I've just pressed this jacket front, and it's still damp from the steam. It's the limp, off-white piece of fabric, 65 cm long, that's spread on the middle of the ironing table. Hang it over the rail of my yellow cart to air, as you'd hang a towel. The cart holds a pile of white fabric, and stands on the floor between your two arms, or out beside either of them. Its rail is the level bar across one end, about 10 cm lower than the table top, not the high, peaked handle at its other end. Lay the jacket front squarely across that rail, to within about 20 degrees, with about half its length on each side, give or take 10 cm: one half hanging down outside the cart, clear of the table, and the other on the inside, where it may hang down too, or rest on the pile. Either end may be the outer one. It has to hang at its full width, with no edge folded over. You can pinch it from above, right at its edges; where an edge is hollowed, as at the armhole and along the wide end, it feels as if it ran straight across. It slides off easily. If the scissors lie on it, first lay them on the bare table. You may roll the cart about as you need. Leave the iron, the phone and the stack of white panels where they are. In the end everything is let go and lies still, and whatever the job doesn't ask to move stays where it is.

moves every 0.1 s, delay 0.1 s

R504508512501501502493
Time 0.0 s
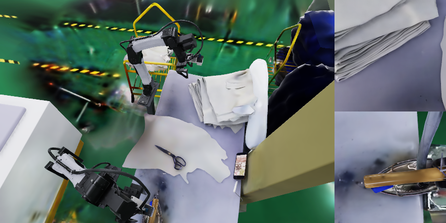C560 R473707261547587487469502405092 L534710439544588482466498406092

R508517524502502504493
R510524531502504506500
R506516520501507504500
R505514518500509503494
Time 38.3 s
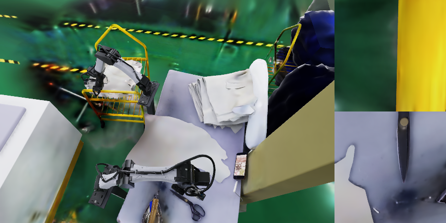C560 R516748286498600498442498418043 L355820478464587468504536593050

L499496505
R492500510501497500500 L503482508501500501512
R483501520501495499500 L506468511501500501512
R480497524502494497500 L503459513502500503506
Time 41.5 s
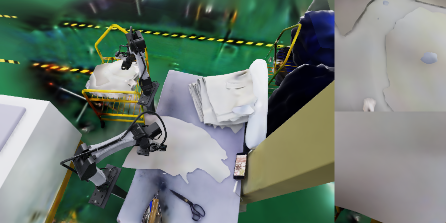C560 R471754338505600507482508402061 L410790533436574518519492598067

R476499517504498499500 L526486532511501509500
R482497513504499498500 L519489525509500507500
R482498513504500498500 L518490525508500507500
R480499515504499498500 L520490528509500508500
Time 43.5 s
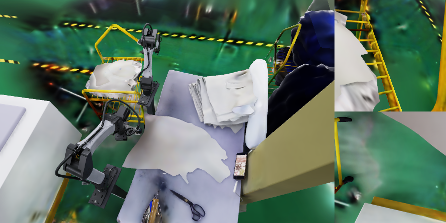C560 R434761364501599516500516401061 L446782578425543551536462585067

R475508517501499501500 L504508540501501504500
R475508518501499501500 L502509540500501504500
R476507518502499501500 L501511537498501503500
R485503513 L501510525498501503500
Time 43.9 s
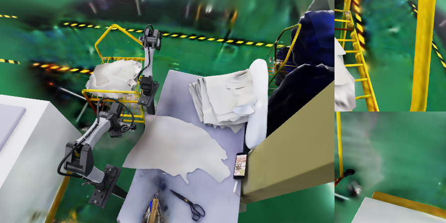C560 R425764369499599516504516401061 L448784590425540552537460584067

R489501512502501500500 L499508522498501503500
R490501512502500500500 L498507521
R489501514 L497508521
R491499514503500500500 L496508518
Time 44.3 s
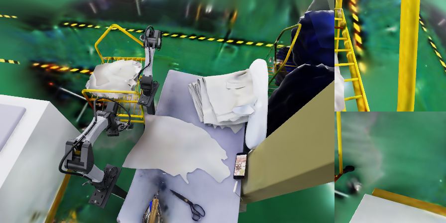C560 R421766371498599516504516401061 L449786596425540553537460584067

R493497514504500500500 L496508515
R495495514504500499500 L496508513
R495495513504500499500 L497508513
R495495514503500499500 L497508512
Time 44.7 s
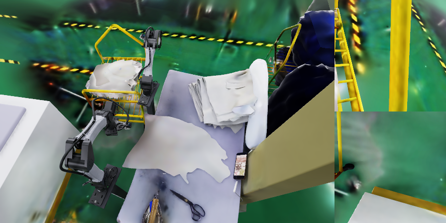C560 R418766373498599516505516401061 L448787600425539552537460584067

R495495514504500499500 L496508512
R497495513504500499500 L497508510
R499495511503500499500 L497507508
R501495509503500499500 L498507506
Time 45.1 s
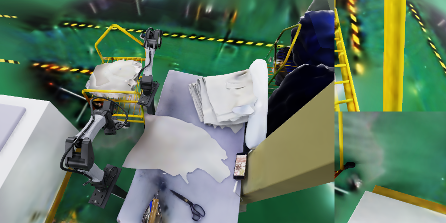C560 R417767374497599517506517402061 L448787602424539552537460584067

R501494509503500499500 L498506505
R501494509503500499500 L498506504
R501494509503501499500 L498506504
R501495508 L498506504
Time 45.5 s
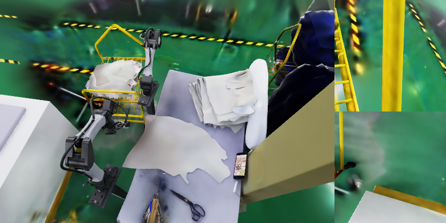C560 R417766375497598518506518402061 L448787602424539552538460584067

R501497505 L498506503
R502499502 L499503502
R502500501 L499501501
hold
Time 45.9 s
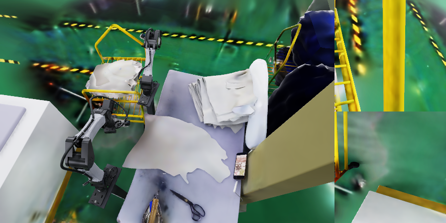C560 R417765376498598519505519402061 L447789603424539552538463584067

hold
hold
hold
hold
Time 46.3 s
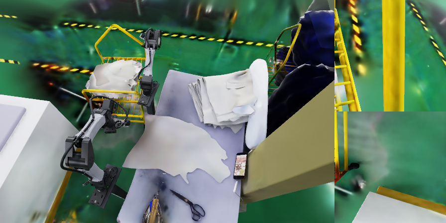C560 R417765376498598519505519402061 L447789603424539552539463585067

L493507509
L486513516501501500500
L486515513
L487516510499502500491
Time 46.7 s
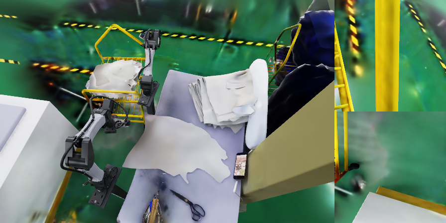C560 R417765376498598519505519402061 L444792607424539552538462584067

L490512511499503500491
L492508514500503500495
L493507511
L493506508500502500492
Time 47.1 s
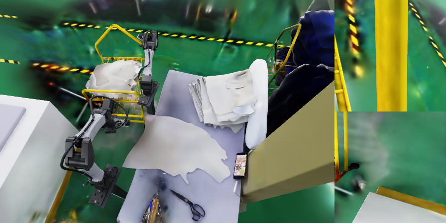C560 R417765376498598519505519402061 L440795610425539553539462584058

L495506507500502500492
L495505507
L495504506
L495504506
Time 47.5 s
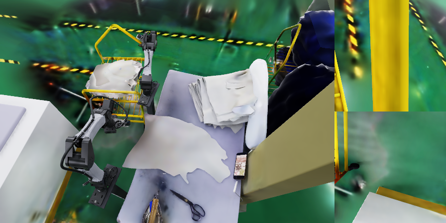C560 R417765376498598519505519402061 L438797612425539553540463584051

L495504506
L497503505
L499502503500501500460
L500502501500501500460
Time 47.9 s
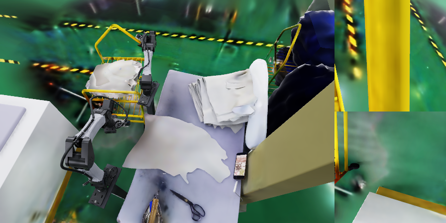C560 R417765376498598519505519402061 L436798613425539554540463584030

L501501501500500500471
L501501501500500500478
L501501501500500500478
L501501501500500500478
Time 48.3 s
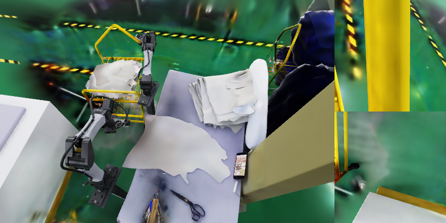C560 R417765376498598519505519402061 L436798613425539554540462583023

hold
hold
hold
hold
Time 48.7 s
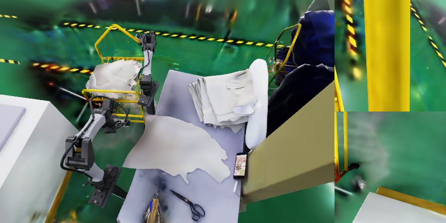C560 R417765376498598519505519402061 L436798614425539554540462584023

R490503510 L499501496
R481506520501500500500 L497501492
R473510526502500500500 L493501483500499500490
R473511526 L490502475
R474511526 L484502464498496499490
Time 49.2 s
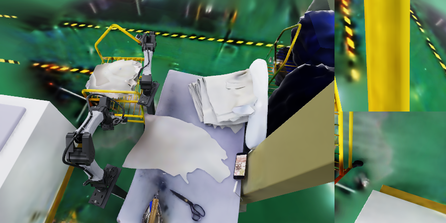C560 R409768385498598521507521402061 L436798612426537556542461582023

R475512527501503500500 L478502456498494499490
R474513527502503500500 L472501450498492499490
R475514526 L466501446498489500490
R474516526 L460501442498487500490
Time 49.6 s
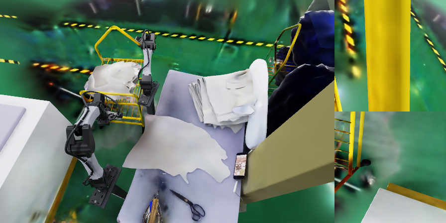C560 R401772395497597523506523403061 L436798604428539558544461581023

R475517526501502500500 L456501439499485501490
R474518526 L453501435499484501490
R475518526 L451500433499482501490
R484512517 L457500444499483501490
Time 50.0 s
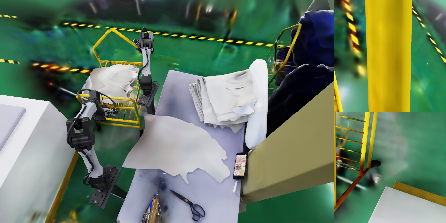C560 R392778405497597524506524403061 L431798594428540557543461581023

R484514516501502499500 L458500443499482502490
R481515520 L460499440500482502490
R485513516 L469499448500485501490
R483517515500501499500 L469499445500485501490
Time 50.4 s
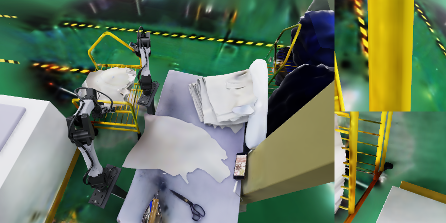C560 R385782412497597526505526404061 L423798584425540552539463584023

R481518519 L468499442501484501490
R486514516 L473499449501486501490
R484518513500501499500 L472499451501485500490
R485517513 L473499454501485500490
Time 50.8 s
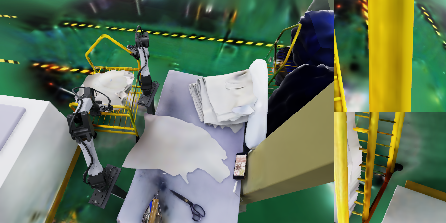C560 R380787419497596527505527404061 L419798577423539550537463585023

R485517515 L475499455502486500490
R491514507 L478499460502486500490
R493512504 L480498463502487500490
R495510504 L482498466502487500490
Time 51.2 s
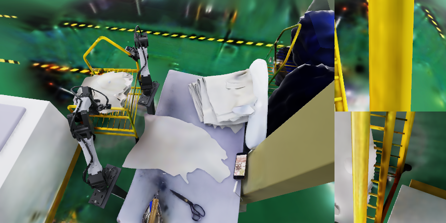C560 R376791424497596528504528404061 L416798573422539548535464586023

R493511505500501499500 L483498466502487500490
R494512502 L484498467502487499490
R494512501 L483498467502487499490
R495510503 L483498467502487500490
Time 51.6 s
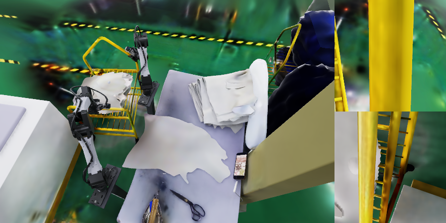C560 R374793426497596529503529404061 L416798572422539548535464586023

R495509503 L483498466502487500490
R496510502 L483498466502487500490
R497510500 L482498466502487500490
R499508497 L482498467502487500490
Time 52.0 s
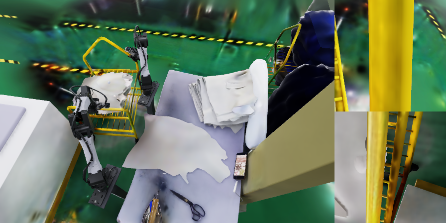C560 R372794429497595530503530405061 L416798571422539548535464586023

R500507496 L483498468502487500490
R501506495 L483498468502487500490
R500506495 L483498468502487500490
R501506495 L483498468502487500490
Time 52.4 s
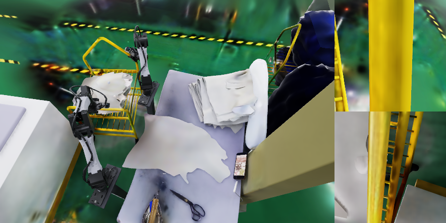C560 R372794429497595530503530405061 L416798571422539548535464586023

R501506495 L483498468502487500490
R500505496 L483498468502487500490
R500504497 L483498468502487500490
R500502499 L483498468502487500490
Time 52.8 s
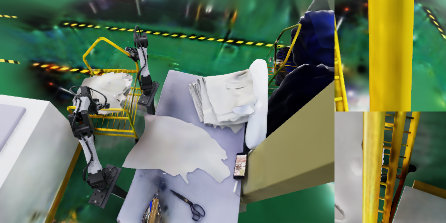C560 R372795428498596528503528404061 L416798571422539548535464586023

L483498468502487500490
L483498468502487500490
L483498468502487500490
L483498468502487500490
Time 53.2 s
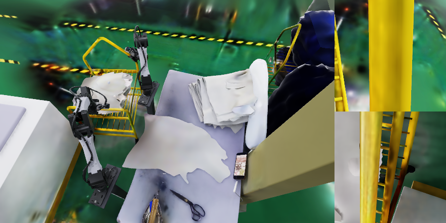C560 R372796428498596528504528404061 L416798571422539548535464586023

L483498468502487500490
R502511507508501502500 L483498468502487500490
R504523515515503505500 L483498468502487500490
R509533510516504505500 L483498468502487500490
R510528508516504505500 L483498468502487500490
R511513505511503503500 L483498468502487500490
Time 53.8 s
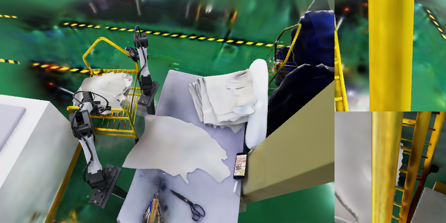C560 R370806435493587549500549413061 L416798571422539548535464586023

R512512505505503502495 L483498468502487500490
R511513508504503501495 L483498468502487500490
R509517510504503501500 L483498468502487500490
R509519504 L483498468502487500490
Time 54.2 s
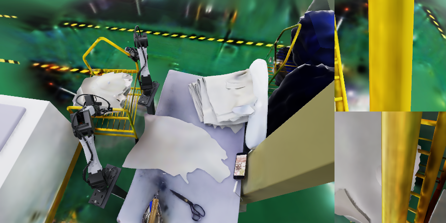C560 R371810437493583555497555417057 L416798571422539548535464586023

R508514506500502500495 L483498468502487500490
R506506511502501501495 L483498468502487500490
R506502513503501501495 L483498468502487500490
R506503511 L483498468502487500490
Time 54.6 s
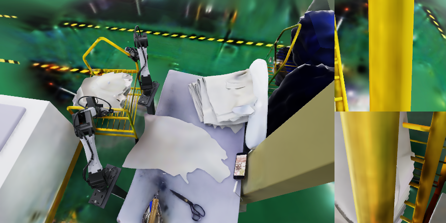C560 R371815438493583555497555416051 L416798571422539548535464586023

R506505509 L483498468502487500490
R505506509 L483498468502487500490
R506506509 L483498468502487500490
R506503507 L483498468502487500490
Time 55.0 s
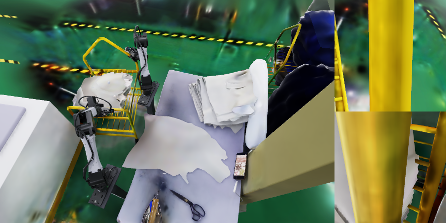C560 R371817440493583555496555417050 L416798571422539548535464586023

R507501505501501501495 L483498468502487500490
R507499504501501501495 L483498468502487500490
R506498504501500500494 L483498468502487500490
R506498504501500500494 L483498468502487500490
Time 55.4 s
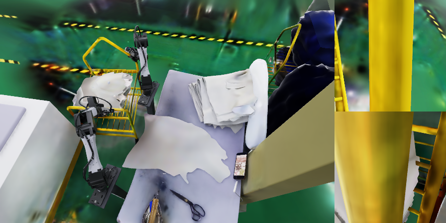C560 R371818440493583555496555417044 L416798571422539548535464586023

R506498504501500501494 L483498468502487500490
R505499503501500501494 L483498468502487500490
R503499502500500500494 L483498468502487500490
R499500500500499500494 L483498468502487500490
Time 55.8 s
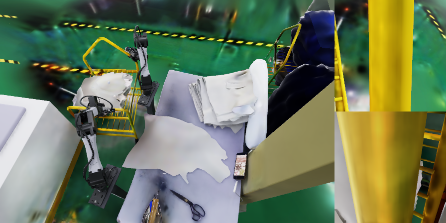C560 R373817442494583556495556417035 L416798571422539548535464586023

R497500499500499500494 L483498468502487500490
R498501499499499500494 L483498468502487500490
R498501499499499500494 L483498468502487500490
R498500499500499500494 L483498468502487500490
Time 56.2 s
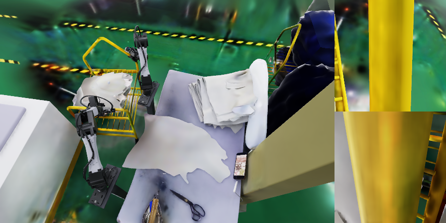C560 R373817442494582556495556417026 L416798571422539548535464586023

R498501499500499500494 L483498468502487500490
R498501498499499500494 L483498469502487500490
R498501499500500500494 L483498469502487500490
R498501499500500500495 L483498468502487500490
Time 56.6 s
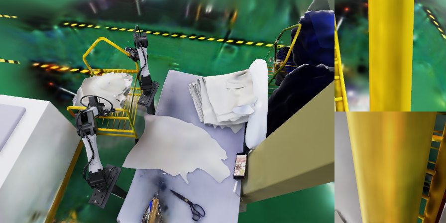C560 R373817442494583556495556417023 L416798571422539548535464586023

R499501499500500500495 L483498469502487500490
R499501499500500500507 L483498468502487500490
R499501499 L483498469503487500490
R498501499 L483498468502487500490
R498501499 L483498468502487500490
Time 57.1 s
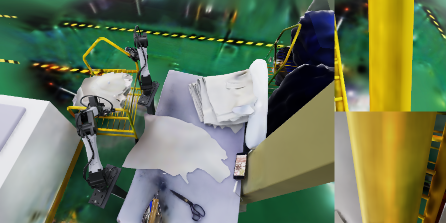C560 R373817442494583556495556417023 L416798571422539548535464586023

R499501499 L483498468502487500490
L483498468502487500490
R499501499 L483498468502487500490
R498501499 L483498468502487500490
R502501493496499499500 L482498468502487500507
R506501488493498498500 L480499468502487499500
R511501480490497497500 L476499465502487499500
R517501474489495496500 L474500463502486499500
R525501464488493494500 L471500459502485499500
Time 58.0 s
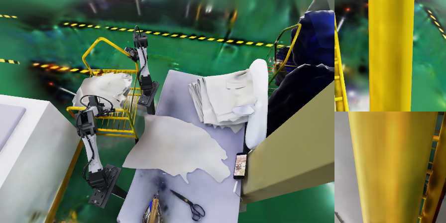C560 R373817440492585552497552414023 L414798570421540547534464587023

R532501456487492492500 L468501456501484499500
R538501451486491490500 L468501455501484499500
R541501451486491489500 L471502456501485499500
R541501453487491489500 L474502456501485499500
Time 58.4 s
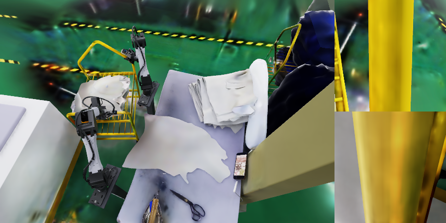C560 R379817428491591541506542409022 L405798562416539538524464590023

R540501457488491489500 L477502457501486499500
R540501459488491489500 L480502457501487498500
R540501460489491488500 L481502457501488498500
R541500460489490488500 L480502456502487498500
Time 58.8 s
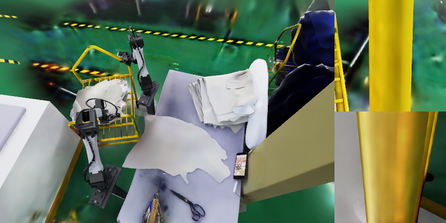C560 R387817417493595531517532407022 L398798554412538529515465592023

R543500459489490487500 L479502455501486498500
R546500459488489486500 L478502453501485498500
R548500458488489484500 L478502451502485498500
R549500459489488483500 L479502450502485498500
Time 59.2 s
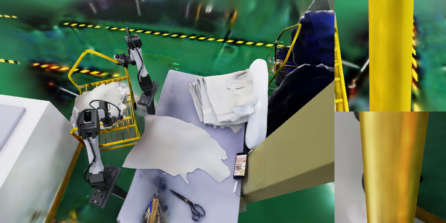C560 R394817408494597521527522406023 L390798546410538520505465593023

R550500459489488482500 L480502449502485498500
R550500462490488482500 L482502450502485498500
R548499465491489482500 L485502453502486498500
R544499469492490483500 L489502457502488498500
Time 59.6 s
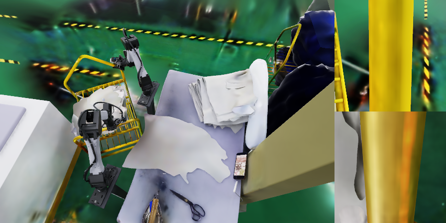C560 R402817400499599513537513408023 L383798536408538509495465593023

R540499473492491483500 L493502462502490498500
R535498477493493484500 L496502467502491498500
R531498480494494485500 L498502471502492498500
R527497482495495487500 L499502473502493498500
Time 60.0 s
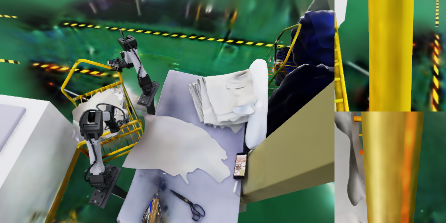C560 R408818395506600508544505410024 L379798530408538503488465593023

R525497483496496488500 L500501475502494498500
R525497482495496487500 L500502474502494498500
R527497481493496486500 L500502473502494498500
R528496480492495484500 L499502471502493498500
